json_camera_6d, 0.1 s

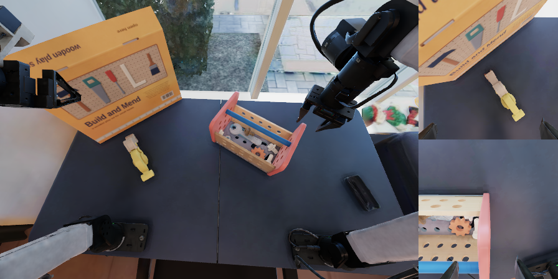R 281 -46 434, -3 50 86, 83 50 -26, 50. L -321 -88 315, 6 -5 100, 100 4 -5, 92. Camera 559, -2 -44 -90
{"right": {"position": [0.281, -0.046, 0.434], "rotation": [0.562, -0.705, 0.431, 0.826, 0.498, -0.262], "gripper": 0.050}, "left": {"position": [-0.321, -0.088, 0.315], "rotation": [0.040, -0.998, -0.054, 0.998, 0.043, -0.053], "gripper": 0.092}}

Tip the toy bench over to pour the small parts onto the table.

{"right": {"position": [0.278, -0.033, 0.460], "rotation": [0.559, -0.647, 0.519, 0.824, 0.502, -0.262], "gripper": 0.050}, "left": {"position": [-0.321, -0.089, 0.315], "rotation": [0.040, -0.998, -0.055, 0.998, 0.043, -0.053], "gripper": 0.092}}
